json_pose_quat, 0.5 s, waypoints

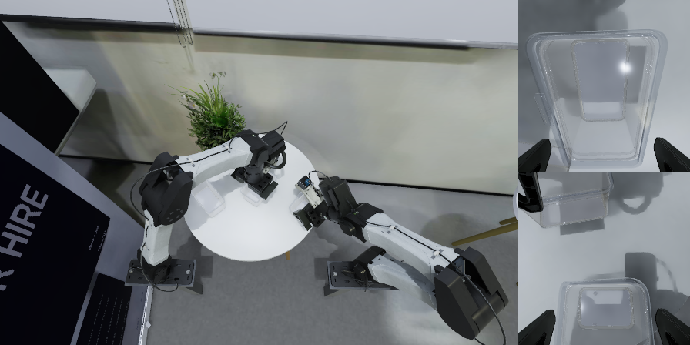R 205 -142 58, 45 46 -77, 70 -71 -1, 92. L 259 24 70, -1 1 -100, -60 -80 -1, 92. Camera -132 -14 886, 48 3 -87, 2 -100 -2
{"right": {"position": [0.205, -0.142, 0.058], "rotation": [0.136, -0.870, -0.356, -0.312], "gripper": 0.092}, "left": {"position": [0.259, 0.024, 0.070], "rotation": [0.006, -0.949, 0.314, 0.007], "gripper": 0.092}}

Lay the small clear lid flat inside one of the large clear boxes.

{"right": {"position": [0.205, -0.143, 0.056], "rotation": [0.131, -0.874, -0.353, -0.307]}, "left": {"position": [0.259, 0.026, 0.068], "rotation": [0.005, -0.952, 0.306, 0.005]}}
